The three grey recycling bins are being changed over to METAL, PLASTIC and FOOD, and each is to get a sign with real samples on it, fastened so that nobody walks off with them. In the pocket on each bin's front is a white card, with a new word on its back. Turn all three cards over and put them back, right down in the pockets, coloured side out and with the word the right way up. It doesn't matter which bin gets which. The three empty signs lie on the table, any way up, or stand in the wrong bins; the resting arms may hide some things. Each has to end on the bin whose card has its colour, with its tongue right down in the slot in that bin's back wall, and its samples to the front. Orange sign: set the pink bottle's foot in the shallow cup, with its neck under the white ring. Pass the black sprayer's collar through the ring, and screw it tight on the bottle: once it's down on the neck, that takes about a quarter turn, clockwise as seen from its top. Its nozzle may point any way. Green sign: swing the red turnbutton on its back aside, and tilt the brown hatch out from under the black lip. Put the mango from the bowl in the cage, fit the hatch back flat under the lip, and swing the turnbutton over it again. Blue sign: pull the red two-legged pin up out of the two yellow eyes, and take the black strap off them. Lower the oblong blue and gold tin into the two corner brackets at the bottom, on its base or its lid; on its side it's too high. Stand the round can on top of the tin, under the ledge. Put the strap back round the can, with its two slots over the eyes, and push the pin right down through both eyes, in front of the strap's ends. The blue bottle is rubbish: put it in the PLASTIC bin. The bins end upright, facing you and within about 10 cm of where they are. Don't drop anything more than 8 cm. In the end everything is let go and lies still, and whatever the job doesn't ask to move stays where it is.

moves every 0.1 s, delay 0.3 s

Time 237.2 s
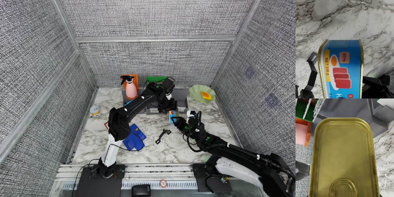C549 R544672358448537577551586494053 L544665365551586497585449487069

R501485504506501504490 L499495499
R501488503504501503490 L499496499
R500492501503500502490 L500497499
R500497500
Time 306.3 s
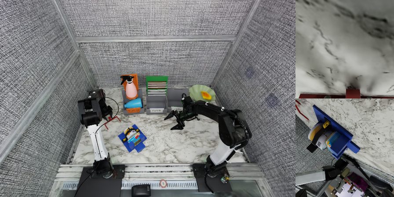C549 R534684357417552482552562442078 L424715384519596479575499566036

L501498501
L501498501
L501498501
L501498501
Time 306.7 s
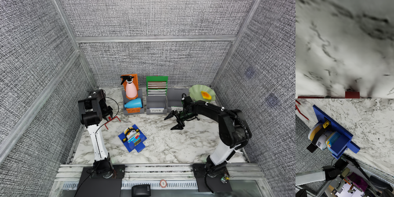C549 R534684357417552482552562442078 L424716384519596479575499566036

L501498501
L500498501
L500498501
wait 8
L500499499500500500464
L500500499500500500464
L500500499500500500485
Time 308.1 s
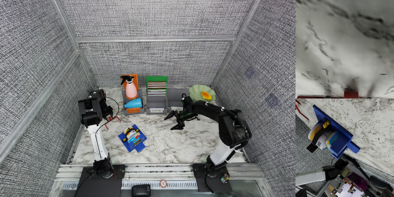C549 R534684357417552482552562442078 L425716384519596480575499566025

L500500500500500500488
L500500500500500500488
L500500500500500500488
hold
